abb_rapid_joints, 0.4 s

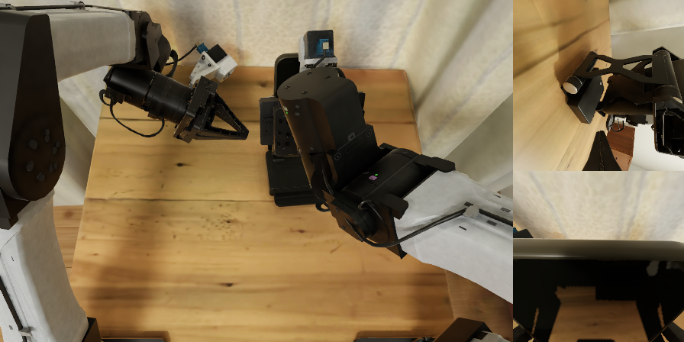R joints 37 81 41 2 27 19, 349 -58 125, 83 7 -55, 9 -100 0, 88. L joints -7 125 83 -66 66 22, 325 32 74, -25 -89 -38, -14 -36 92, 0. Camera 60 19 564, 38 -2 -92, 0 -100 2
T_ROB_R: MoveAbsJ [37.5,81.1,40.9,2.0,26.7,19.0], vmax, fine, tool0;
T_ROB_R: g_MoveTo 87.5;
T_ROB_L: MoveAbsJ [-7.3,125.4,82.7,-66.1,66.2,22.3], vmax, fine, tool0;
T_ROB_L: g_MoveTo 0.0;

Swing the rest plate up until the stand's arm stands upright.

T_ROB_R: MoveAbsJ [38.1,80.1,37.2,7.3,28.3,17.8], vmax, fine, tool0;
T_ROB_R: g_MoveTo 46.4;
T_ROB_L: MoveAbsJ [-6.0,126.2,84.6,-71.4,64.2,25.7], vmax, fine, tool0;
